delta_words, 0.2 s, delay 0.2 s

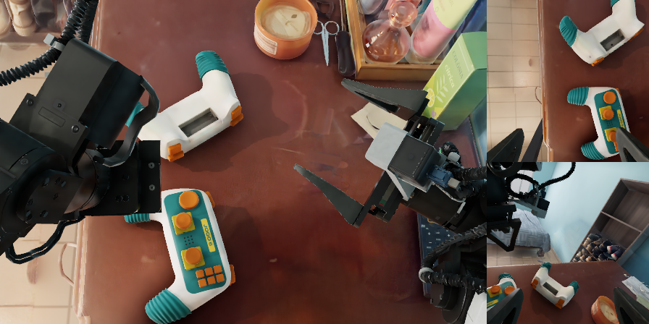R 117 479 274, -86 -2 50, 46 -44 77, 89. L -106 553 250, 6 91 41, 100 -8 2, 89. Camera 703, 6 89 44, 100 -7 0

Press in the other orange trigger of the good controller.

R right 0 open 1 L left 14 up 18 away 8 tipaway 1 cw 6 tipright 4 open 1
